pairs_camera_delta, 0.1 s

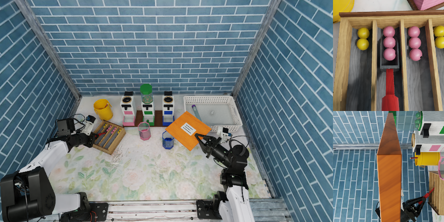R 138 112 717, -72 -54 44, 0 62 78, 6. L -384 135 879, 25 0 97, 92 31 -24, 14. Camera 867, 0 -64 -77

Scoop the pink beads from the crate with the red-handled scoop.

R: position x=+0 y=+0 z=+0 rotation rx=+0.1 ry=+0.1 rz=+0.0 grip=-6 | L: position x=-1 y=-4 z=+4 rotation rx=+5.0 ry=+1.4 rz=-1.1 grip=-14
